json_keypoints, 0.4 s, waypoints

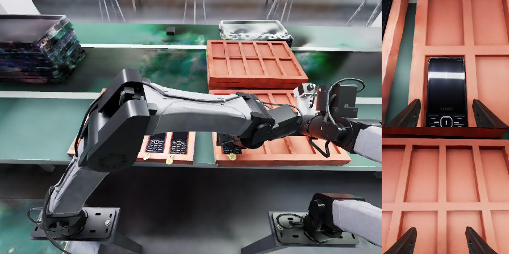R 293 -304 89, 71 2 -70, 3 -100 -1, 65. L 251 -116 72, 61 3 -80, 2 -100 -2, 66. Camera -98 8 544, 62 1 -78, 2 -100 0
{"right": {"points": [208.1, -307.0, 173.4, 292.2, -261.6, 89.3, 294.6, -346.4, 88.7]}, "left": {"points": [178.4, -119.5, 167.8, 252.1, -159.2, 71.7, 249.9, -73.1, 73.1]}}

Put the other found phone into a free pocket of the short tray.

{"right": {"points": [208.2, -306.8, 173.5, 292.3, -261.1, 89.4, 294.6, -346.6, 88.8]}, "left": {"points": [179.1, -117.9, 154.8, 253.1, -159.3, 59.5, 250.9, -72.7, 59.5]}}
